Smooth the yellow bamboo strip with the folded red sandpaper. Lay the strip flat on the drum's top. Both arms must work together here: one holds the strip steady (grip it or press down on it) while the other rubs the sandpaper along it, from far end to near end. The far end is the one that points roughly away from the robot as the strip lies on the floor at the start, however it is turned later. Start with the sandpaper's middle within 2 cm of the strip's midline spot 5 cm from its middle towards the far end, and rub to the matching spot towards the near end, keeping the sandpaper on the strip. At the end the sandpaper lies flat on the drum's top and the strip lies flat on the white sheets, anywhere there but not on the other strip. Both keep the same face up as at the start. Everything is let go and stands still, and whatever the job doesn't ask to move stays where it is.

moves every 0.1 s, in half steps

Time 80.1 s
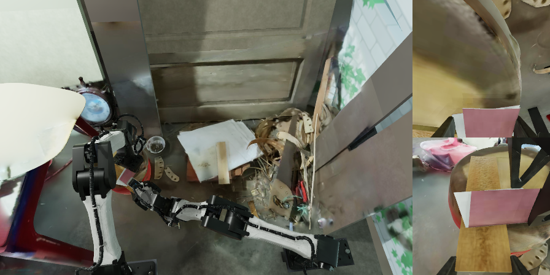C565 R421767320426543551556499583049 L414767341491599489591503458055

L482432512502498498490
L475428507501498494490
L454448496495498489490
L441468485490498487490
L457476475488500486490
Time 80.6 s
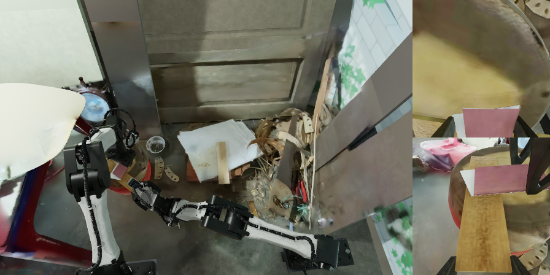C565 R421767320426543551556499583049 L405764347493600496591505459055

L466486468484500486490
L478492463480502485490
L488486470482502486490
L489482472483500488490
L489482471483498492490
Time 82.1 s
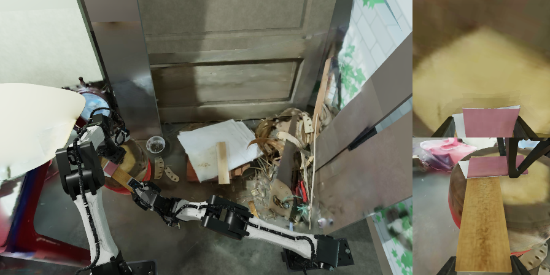C565 R421767320426543551556499583049 L395766350496600496590502456055

L503476472489496495490
L503476472489496495490
L503476472489494495490
L503476472489494495490
L505476472488494497490
L505476472489496495490
L507476473489496495490
L507476473489496495490
L507476473489496495490
L507478475489496495490
L507480479491496495490
L506482481491496495490
L506482481491496495490
L506482481491496495490
L506482481491498495490
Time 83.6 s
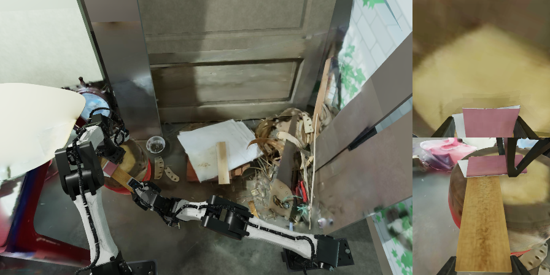C565 R421767320426543551556499583049 L395766350496600496590502456055

L507482479491498495490
L506484481490498497490
L506484481492498497490
L506486481492498497490
L506486481492498497490
L506484483492498497490
L506484483492498497490
L506486483492498497490
L506486481492498497490
L506484483492498497490
L506484483492498497490
L506484483492498497490
L506486481492498497490
L506486483492498497490
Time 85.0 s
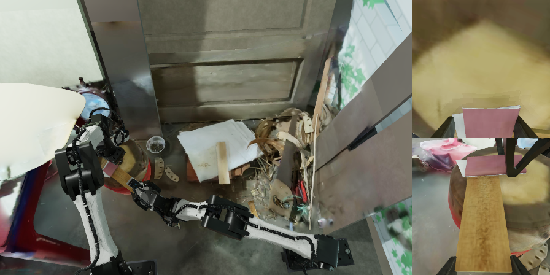C565 R421767320426543551556499583049 L395766349496600494590501456055

L506486485492498497490
L506486487494498497490
L505486489494498497490
L503486488
L503486488
L503486490
L503486490
L505498489
L508506487
L508512487
L508516487
L510520483494498497490
L511524479492498497490
L511524479492498497490
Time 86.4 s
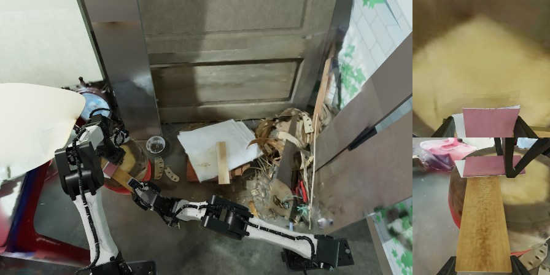C565 R421767320426543551556499583049 L395766348497600493590500456055

L511524479492498497490
L510516485494498497490
L507510491498498498490
L507508491
L507508491
L507508491
L507508491
L507508491
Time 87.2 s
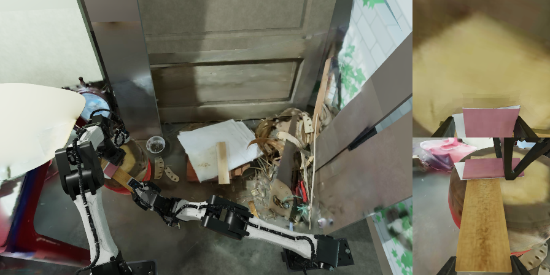C565 R421767320426543551556499583049 L396766348497600493590500456055

L507508491
L507506491
L507506491
L507506491
L507506491
L507506491
L507506491
L507506491
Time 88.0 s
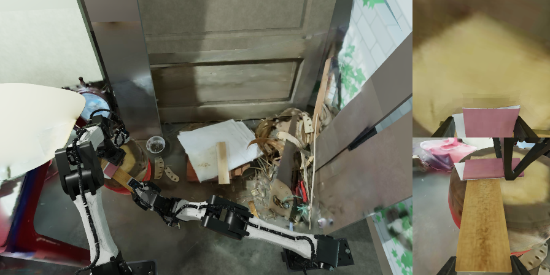C565 R421767320426543551556499583049 L396767348497600493590500456055

L531500480493498491490
L554496468492498483490
L552496468490498483490
L559496461488500482490
L561496459488502484490
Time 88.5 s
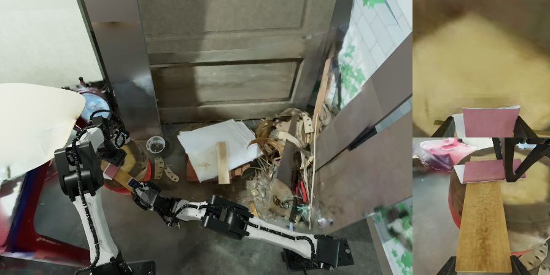C565 R421767320426543551556499583049 L397766347498600495591499458055

L570496452486502484490
L568496452486502484490
L560496457488500486490
L553494458490500487490
L538498466489500491490
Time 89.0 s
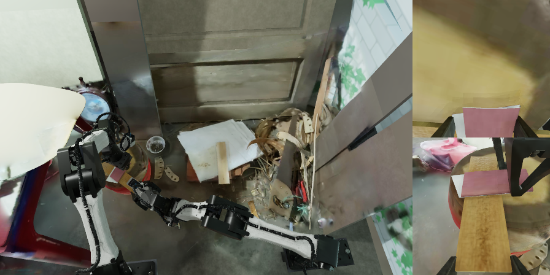C565 R421767320426543551556499583049 L404766343501600494590497458055

L525500475491500495490
L515500480490500497490
L508502483492500499490
L504504484492502501490
L497504488494502503490
L497506488494502503490
L497506488494502503490
L497506488494502503490
L497504488494502503490
L497504488494502503490
L497504488494500503490
L497504488494500503490
L499504488494502503490
L499506488494502503490
L497504488494502503490
L497504488494502503490
L499504488494502503490
L499506488494500503490
L499504488494500503490
L523498475491502495490
L547492459486502486490
L554494454486502486490
L563494449486502486490
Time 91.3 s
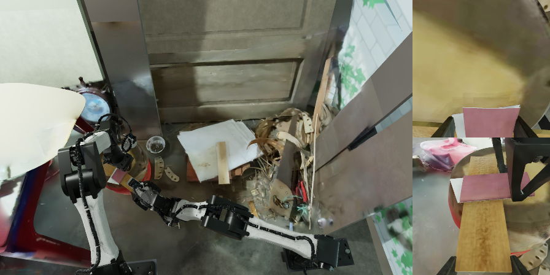C565 R421767320426543551556499583049 L406766341501600494590497457055

L563494447486500486490
L563492449486500486490
L558492451488500486490
L556492450488500486490
L556492450488500486490
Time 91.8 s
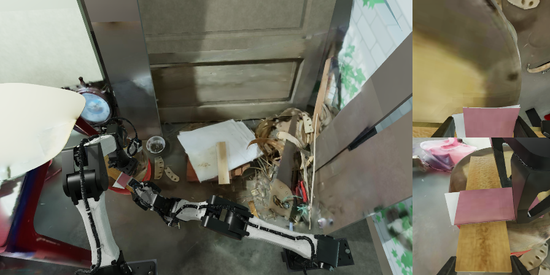C565 R421767320426543551557499582049 L412766337503600492590494457055

L556492452487498488490
L551492458487498488490
L547492459487500488490
L530494469489500491490
L521496474491500495490
